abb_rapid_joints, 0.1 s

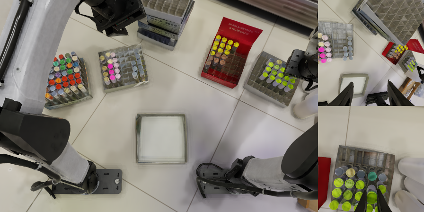R joints -32 89 61 -37 -4 -10, 314 -398 111, 39 -17 -90, -37 -93 1, 13. L joints -17 102 114 -83 17 -36, 347 60 271, 21 -36 -91, 24 -88 41, 50. Camera 4 1 710, 31 1 -95, 0 -100 -1
T_ROB_R: MoveAbsJ [-32.2,89.2,61.4,-37.4,-3.7,-9.6], vmax, fine, tool0;
T_ROB_R: g_MoveTo 13.1;
T_ROB_L: MoveAbsJ [-16.5,101.9,113.6,-83.5,17.1,-35.5], vmax, fine, tool0;
T_ROB_L: g_MoveTo 49.8;

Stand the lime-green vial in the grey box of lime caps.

T_ROB_R: MoveAbsJ [-31.8,89.6,60.5,-36.3,-3.3,-9.3], vmax, fine, tool0;
T_ROB_R: g_MoveTo 7.0;
T_ROB_L: g_MoveTo 49.7;
